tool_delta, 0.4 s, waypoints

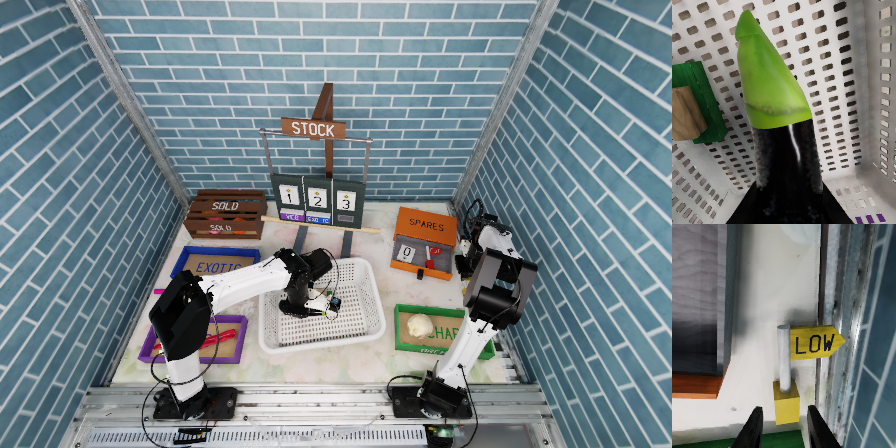R 439 832 474, 14 99 -1, 99 -14 -5, 31. L -97 816 354, 0 100 1, -16 1 -99, 37. Camera 893, 0 76 64, 100 -1 0

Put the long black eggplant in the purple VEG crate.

R500500500500500500499 L467510435509496529495
